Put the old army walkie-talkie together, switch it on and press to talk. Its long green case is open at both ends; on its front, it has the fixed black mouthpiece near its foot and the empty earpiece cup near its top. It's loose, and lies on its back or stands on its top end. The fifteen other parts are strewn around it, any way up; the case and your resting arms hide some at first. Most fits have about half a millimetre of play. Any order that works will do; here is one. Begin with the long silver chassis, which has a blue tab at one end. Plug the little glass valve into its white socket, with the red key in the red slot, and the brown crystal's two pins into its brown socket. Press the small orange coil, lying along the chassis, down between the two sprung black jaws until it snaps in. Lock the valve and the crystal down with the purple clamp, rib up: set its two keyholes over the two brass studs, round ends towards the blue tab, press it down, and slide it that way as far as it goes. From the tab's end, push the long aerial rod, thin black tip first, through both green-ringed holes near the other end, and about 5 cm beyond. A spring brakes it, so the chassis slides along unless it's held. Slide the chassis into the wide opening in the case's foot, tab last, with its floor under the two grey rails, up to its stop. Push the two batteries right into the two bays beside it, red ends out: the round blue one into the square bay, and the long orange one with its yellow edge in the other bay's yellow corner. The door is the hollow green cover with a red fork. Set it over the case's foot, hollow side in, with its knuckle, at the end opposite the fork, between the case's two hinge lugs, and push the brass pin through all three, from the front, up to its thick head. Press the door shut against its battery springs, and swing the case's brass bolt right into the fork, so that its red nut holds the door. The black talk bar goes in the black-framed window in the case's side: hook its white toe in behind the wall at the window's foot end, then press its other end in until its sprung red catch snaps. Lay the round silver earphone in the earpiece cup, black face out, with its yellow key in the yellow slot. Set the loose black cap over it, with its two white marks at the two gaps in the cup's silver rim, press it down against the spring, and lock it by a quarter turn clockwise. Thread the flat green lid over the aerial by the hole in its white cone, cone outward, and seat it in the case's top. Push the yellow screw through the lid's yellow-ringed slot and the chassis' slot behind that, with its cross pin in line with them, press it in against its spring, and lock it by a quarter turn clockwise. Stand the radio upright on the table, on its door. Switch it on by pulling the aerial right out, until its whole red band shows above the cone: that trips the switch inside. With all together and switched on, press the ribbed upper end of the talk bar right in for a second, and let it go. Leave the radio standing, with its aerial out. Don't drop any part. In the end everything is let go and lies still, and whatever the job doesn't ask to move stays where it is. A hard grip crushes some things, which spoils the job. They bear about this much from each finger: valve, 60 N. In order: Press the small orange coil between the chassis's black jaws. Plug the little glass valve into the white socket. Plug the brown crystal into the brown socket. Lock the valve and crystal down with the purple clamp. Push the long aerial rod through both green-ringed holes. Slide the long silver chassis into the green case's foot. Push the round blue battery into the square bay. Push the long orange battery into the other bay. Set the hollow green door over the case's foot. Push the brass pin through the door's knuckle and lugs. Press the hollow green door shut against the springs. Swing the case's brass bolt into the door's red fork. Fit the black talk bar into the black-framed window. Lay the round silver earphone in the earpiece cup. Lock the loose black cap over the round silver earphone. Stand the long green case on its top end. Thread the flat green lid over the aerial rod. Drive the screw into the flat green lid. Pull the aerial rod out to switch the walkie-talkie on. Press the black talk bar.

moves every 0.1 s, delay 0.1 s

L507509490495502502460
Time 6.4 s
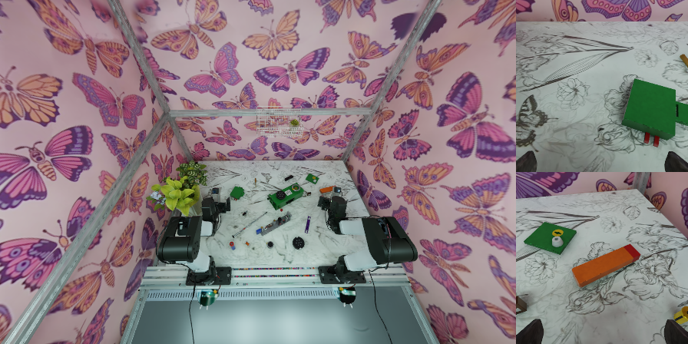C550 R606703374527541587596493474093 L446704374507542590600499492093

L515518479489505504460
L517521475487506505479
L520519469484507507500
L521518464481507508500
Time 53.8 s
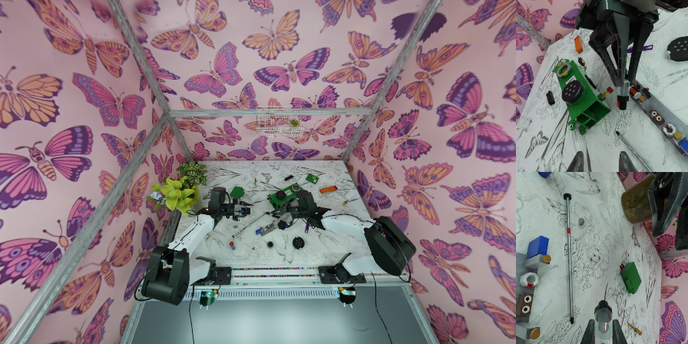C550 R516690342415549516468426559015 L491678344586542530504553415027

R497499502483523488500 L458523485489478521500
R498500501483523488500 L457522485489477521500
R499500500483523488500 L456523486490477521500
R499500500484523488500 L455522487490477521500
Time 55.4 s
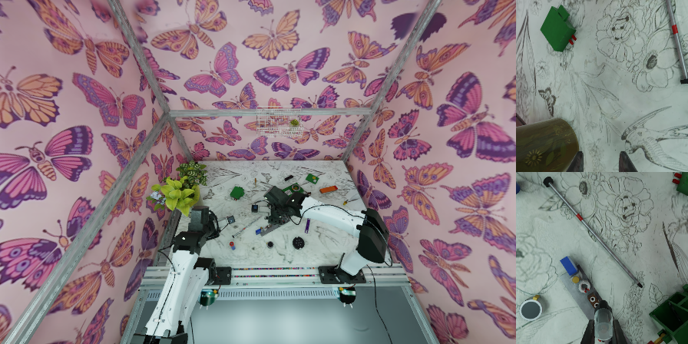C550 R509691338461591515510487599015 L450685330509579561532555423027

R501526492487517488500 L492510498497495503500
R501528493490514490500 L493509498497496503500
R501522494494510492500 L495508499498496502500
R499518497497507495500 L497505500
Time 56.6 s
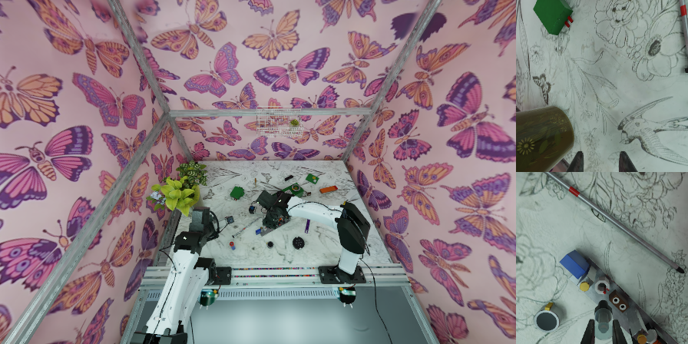C550 R510704336474596507527501596015 L448688329503581559535554424027

R498516499
R498513500
R497510500
R498509500
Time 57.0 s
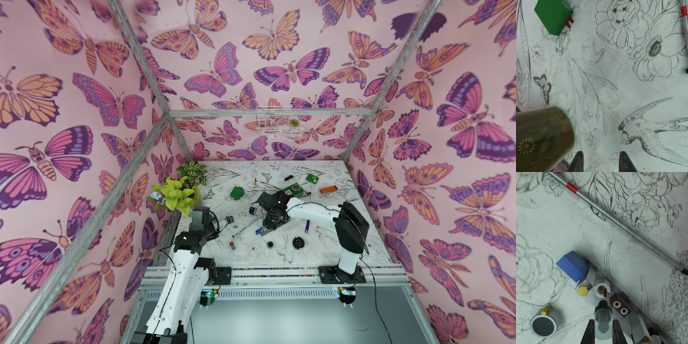C550 R510705336474596507527501596015 L448687330503580559535555424027

R498509499
R499509499
R499507499
R500505500
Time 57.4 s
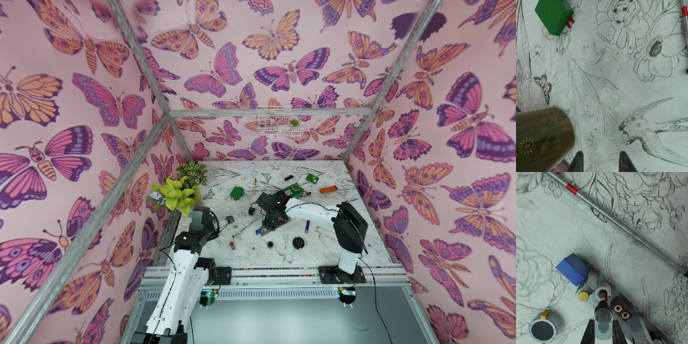C550 R510707335475597507527500596015 L448687330503580559535555424027

hold
hold
hold
hold
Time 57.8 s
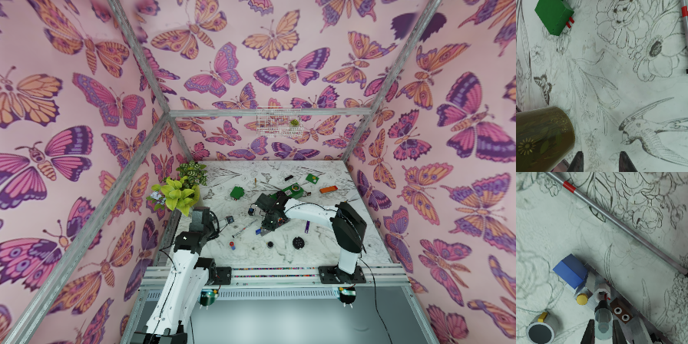C550 R510708336476597508527499596015 L448687330503580559535555424027

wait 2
R499502499499500499500
R498505499498500498500
R498504499
R497500500
R497496501
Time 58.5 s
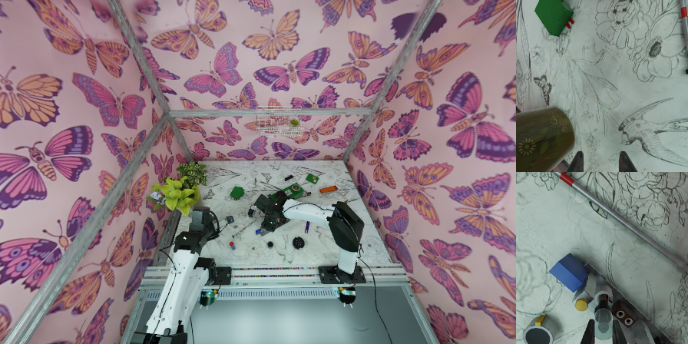C550 R510710335478597507527500596015 L448687330504580559535555424027

R497496501
R497496501
R498496501
R498496500
R499496500
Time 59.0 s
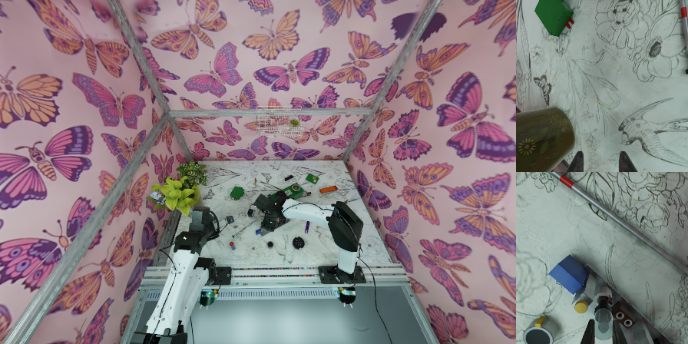C550 R509710336478597506527500596015 L448687330504580559535555424027

R499497500
R499498500
hold
hold
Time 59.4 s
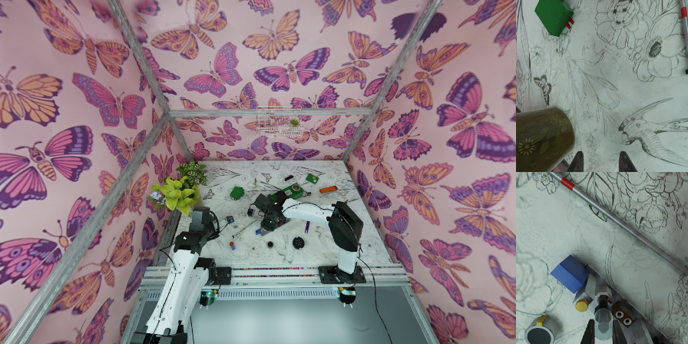C550 R509709336478597506527500596015 L448687330504580559535555424027

R499500500500499501500
R499501500501499502500
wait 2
R500502499
R501503498
R501503498
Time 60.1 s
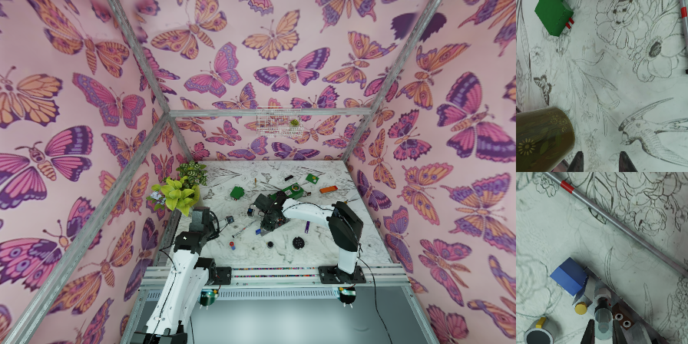C550 R509710336477597507527500596015 L448687330504580559535555424027

R500502499
R500502499
R501502499
R501501499
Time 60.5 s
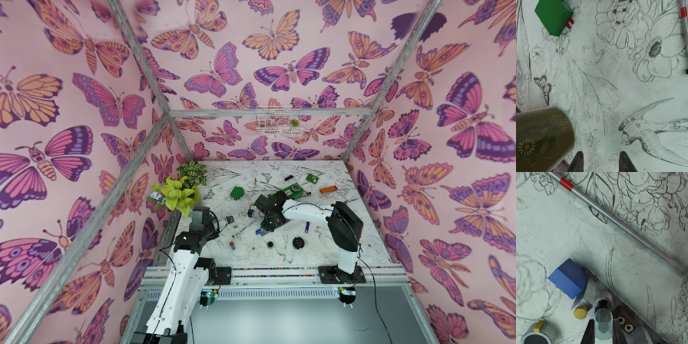C550 R509711336476597507527500596015 L448687330504580559535555424027

hold
hold
hold
hold
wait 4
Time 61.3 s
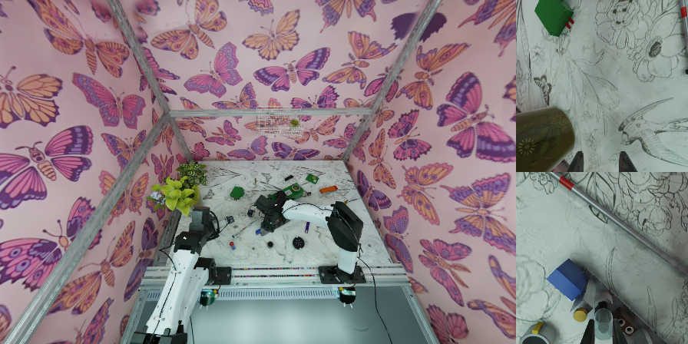C550 R509711336476597507527500596015 L448687330504580559535555424027

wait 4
R501501499
R500504500
R500506501
R500507503500501501500
R499507503
R499505503
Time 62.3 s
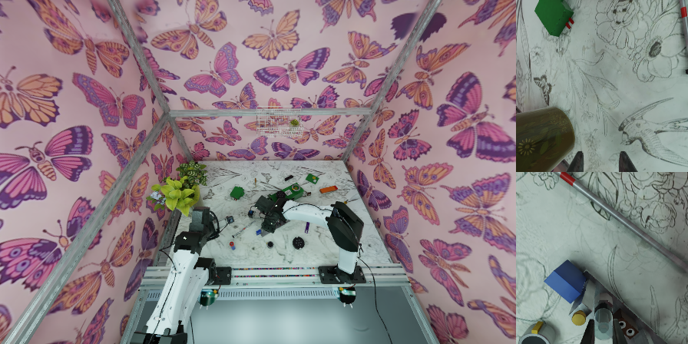C550 R509713335476597506527500596015 L448687330504580559535555424027

R499503503
R499503504
R499503504
R499503504
R498503503
R498502502
R498502502
R498502502
R499503501
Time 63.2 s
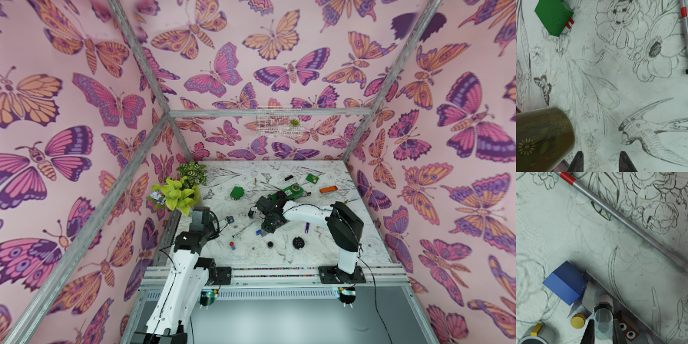C550 R509713335476597507527500596015 L448687330504580559535555424027

R499503501
R500503501
R500503500
R501503500
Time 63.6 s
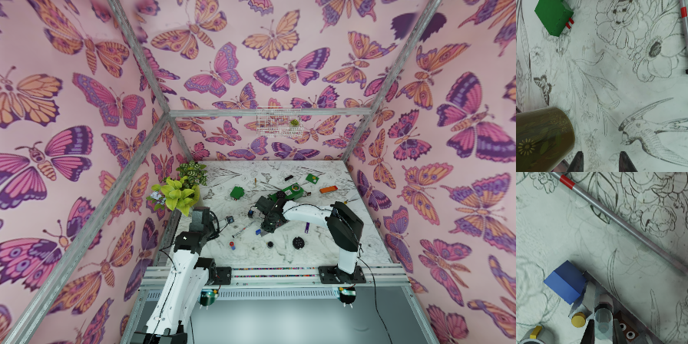C550 R509713335475597507527500596015 L448687330504580559535555424027

hold
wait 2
R500500499500500500514
R500500499500500500513
R500499499500500500508
